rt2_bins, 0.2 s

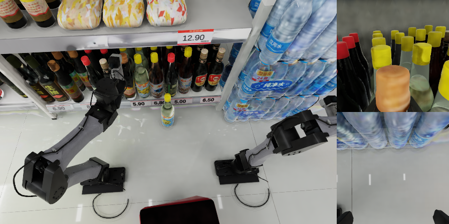R 103 -591 88, 46 1 -89, -1 -100 -2, 92. L 371 163 211, 98 -20 4, -20 -98 -3, 31. Camera -168 22 787, 47 -3 -88, -7 -100 0

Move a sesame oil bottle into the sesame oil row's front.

0 128 128 128 128 128 128 0 128 128 128 128 128 128 255
